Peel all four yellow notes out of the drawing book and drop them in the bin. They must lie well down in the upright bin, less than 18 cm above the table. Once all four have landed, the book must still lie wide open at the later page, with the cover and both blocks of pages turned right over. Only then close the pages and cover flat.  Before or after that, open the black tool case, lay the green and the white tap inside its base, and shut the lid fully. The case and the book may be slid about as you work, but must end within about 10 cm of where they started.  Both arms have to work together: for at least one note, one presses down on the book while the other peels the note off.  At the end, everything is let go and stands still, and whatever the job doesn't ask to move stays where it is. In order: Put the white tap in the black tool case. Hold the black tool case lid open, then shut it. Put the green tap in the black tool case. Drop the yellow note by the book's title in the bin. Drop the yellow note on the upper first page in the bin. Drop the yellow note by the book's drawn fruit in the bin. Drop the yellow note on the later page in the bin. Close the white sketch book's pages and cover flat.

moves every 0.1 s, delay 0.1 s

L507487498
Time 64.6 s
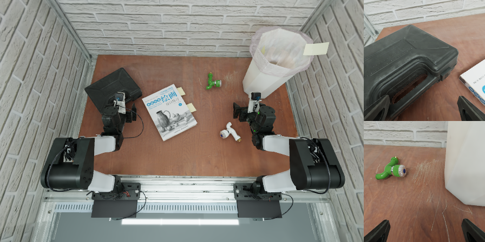C567 R581689356489542590599500512089 L435694352498544590599513496090

L513475497499499499500
L524473502495495497500
L532477510491490495500
L534496514484485493500
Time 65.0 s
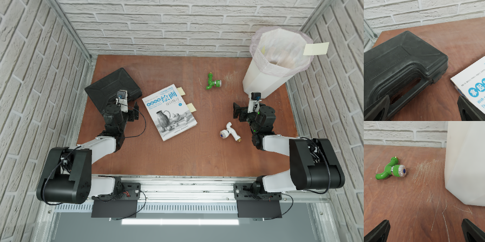C567 R581689356489542590599500512089 L443685354500544590599511495090

L529514511478481492500
L524525509474478492500
L523528507474477493500
L524524507475478493500
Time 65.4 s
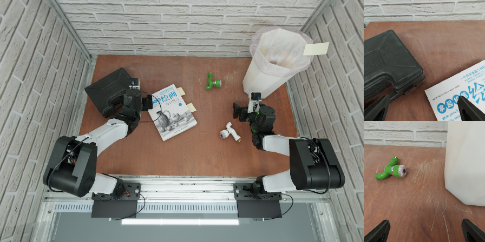C567 R581689356489542590599500512089 L455685360494558581600503505090

L525521506476478493500
L523521508476478494500
L522521508475479494500
L519522511475480495500
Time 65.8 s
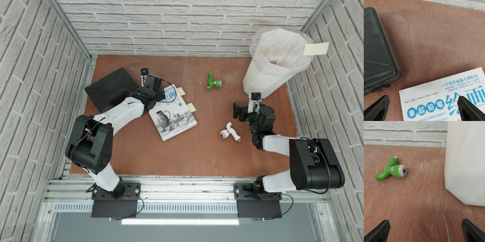C567 R581689356489542590599500512089 L469689370488576564597495524090

L515522511475481495500
L508521514477484496500
L501521516479486497500
L494522516481489498495
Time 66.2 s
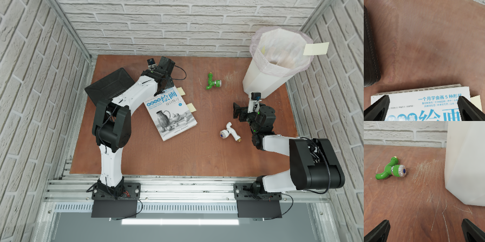C567 R581689356489542590599500512089 L477691381486586550592493539090

L488523515482490499495
L485521504485493500500
L487525495487495501500
L491527487489497502500
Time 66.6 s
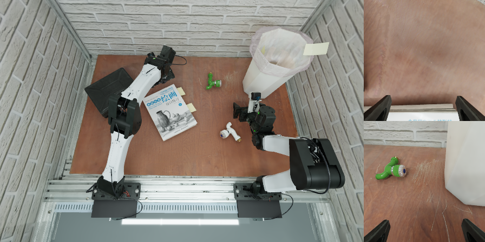C567 R581689356489542590599500512089 L475696389485590540589494546085

L495525492492498502500
L496524494495498501500
L497522495496498501500
L497520496497498501500
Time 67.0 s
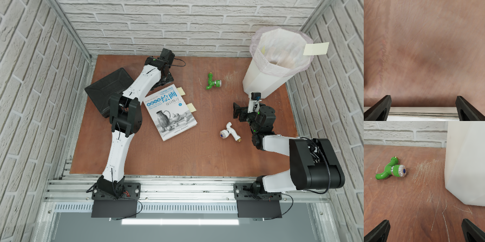C567 R581689356489542590599500512089 L475700388485592537588496546085

L497518497497498501500
L497519496497499501500
L496521495496499502500
L496523494496499502500
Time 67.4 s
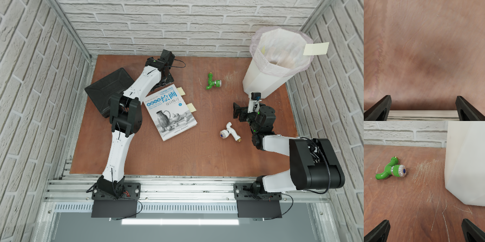C567 R581689356489542590599500512089 L475702388485592537588496547085

L496519495497499502500
L496517495497499502500
L496513496497499502500
L496510497497499501500
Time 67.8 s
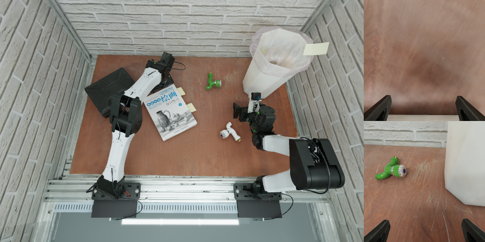C567 R581689356489542590599500512089 L475705388485592536588496547085

L496510496497499502500
L496510496497499502500
L496510496497499502500
L496508496497499501500
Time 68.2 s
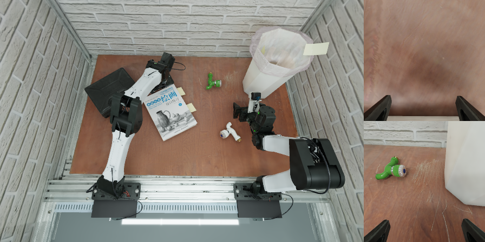C567 R581689356489542590599500512089 L475706387485592536588497547085

L497504497
L497500498
L498498499
L498498500
